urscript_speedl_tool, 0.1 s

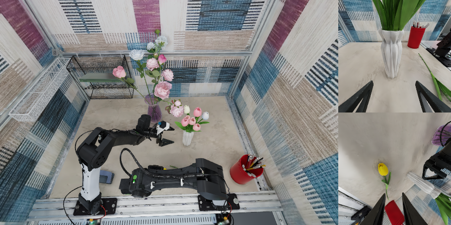R -47 748 215, 25 78 57, 2 -59 81, 32. L 15 753 417, 97 22 -4, -4 -3 -100, 82. Camera 857, 0 79 62, 100 1 0

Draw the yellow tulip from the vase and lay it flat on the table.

speedl(in_tool([0.000, 0.000, 0.000, 0.00, 0.00, 0.00]), a=5) # right
rq_move(165) # right
speedl(in_tool([0.000, 0.000, 0.000, 0.00, 0.00, 0.00]), a=5) # left
rq_move(25) # left
